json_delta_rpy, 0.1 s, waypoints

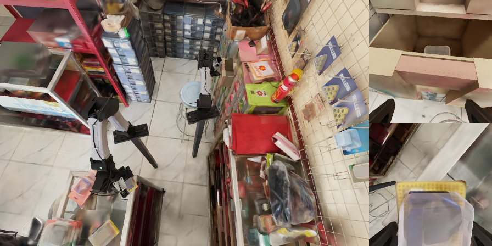R 279 -306 308, 26 11 -96, 36 -93 -1, 92. L -447 535 108, 17 83 -53, 98 -20 0, 91. Camera 466 -26 1313, -39 11 -91, 28 96 0

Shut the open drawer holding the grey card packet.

{"right": {"position": {"x": 3.9, "y": 1.9, "z": 1.5}, "rotation": {"roll": 0.1, "pitch": -0.9, "yaw": 0.8}}, "left": {"position": {"x": 14.9, "y": 35.2, "z": -2.6}, "rotation": {"roll": 3.2, "pitch": -1.6, "yaw": -0.9}, "grip": 1.00}}
